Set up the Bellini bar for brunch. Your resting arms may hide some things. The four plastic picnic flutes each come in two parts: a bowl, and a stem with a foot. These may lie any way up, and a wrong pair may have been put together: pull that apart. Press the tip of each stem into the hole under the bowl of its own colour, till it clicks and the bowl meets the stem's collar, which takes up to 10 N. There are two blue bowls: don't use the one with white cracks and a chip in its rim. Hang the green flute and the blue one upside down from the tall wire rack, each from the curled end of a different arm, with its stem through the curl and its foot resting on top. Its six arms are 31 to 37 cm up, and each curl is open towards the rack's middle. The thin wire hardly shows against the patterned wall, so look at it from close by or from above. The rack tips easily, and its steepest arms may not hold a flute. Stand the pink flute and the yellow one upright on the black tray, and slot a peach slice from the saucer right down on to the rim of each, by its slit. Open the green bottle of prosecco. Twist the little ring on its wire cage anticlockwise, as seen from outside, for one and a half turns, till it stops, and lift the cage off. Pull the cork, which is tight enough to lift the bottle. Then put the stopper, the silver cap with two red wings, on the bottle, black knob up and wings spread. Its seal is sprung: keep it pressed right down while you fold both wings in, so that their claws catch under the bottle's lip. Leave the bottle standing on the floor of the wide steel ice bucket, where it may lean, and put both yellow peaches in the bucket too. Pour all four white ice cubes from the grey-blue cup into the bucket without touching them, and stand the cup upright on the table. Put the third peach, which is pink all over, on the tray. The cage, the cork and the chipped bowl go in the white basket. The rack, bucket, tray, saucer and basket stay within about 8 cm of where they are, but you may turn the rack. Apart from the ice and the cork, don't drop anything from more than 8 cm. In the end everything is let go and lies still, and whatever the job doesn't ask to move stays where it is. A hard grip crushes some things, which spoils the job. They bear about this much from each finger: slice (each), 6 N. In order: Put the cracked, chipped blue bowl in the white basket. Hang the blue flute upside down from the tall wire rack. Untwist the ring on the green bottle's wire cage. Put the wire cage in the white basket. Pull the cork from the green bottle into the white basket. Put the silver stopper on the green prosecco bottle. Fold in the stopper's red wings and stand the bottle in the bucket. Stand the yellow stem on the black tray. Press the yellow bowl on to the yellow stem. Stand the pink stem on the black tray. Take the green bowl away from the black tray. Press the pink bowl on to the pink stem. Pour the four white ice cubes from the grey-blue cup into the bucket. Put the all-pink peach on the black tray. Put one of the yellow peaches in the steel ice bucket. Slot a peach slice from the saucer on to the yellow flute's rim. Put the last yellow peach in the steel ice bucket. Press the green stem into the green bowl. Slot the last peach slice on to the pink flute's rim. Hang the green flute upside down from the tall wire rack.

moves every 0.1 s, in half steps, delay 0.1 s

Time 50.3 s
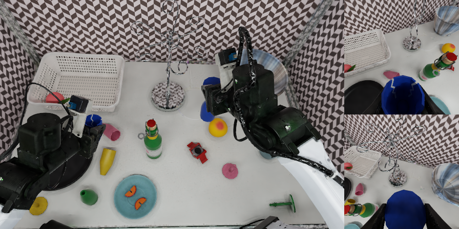C561 R533626346471553580594500534059 L454646324531557576593498464047

R448472552510472506490 L464500556492480503490
R451478551510472506490 L463496563495480502490
R451478562510470506490 L459492578495478502490
R456478553512476507490 L468496560495482502490
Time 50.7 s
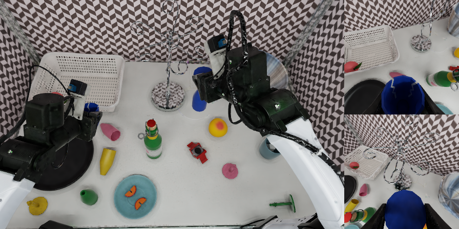C561 R528626353462554575590501544059 L450648335523563574596499472047

R463488541512482507490 L468498560495484502490
R472496532512486507490 L466496566495484502490
R477504534512490507490 L461498579493482501490
R482512534510494506490 L468502562493484501490
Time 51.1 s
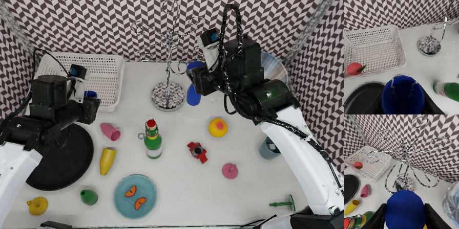C561 R524627357457552574587502550059 L447650347517567573597499478047

R484512528507496505490 L470510557493486501490
R484498522507496505490 L467510558490486502490
R488488519508496506490 L463514573488484502490
R489486517508496506490 L465516557490486502490
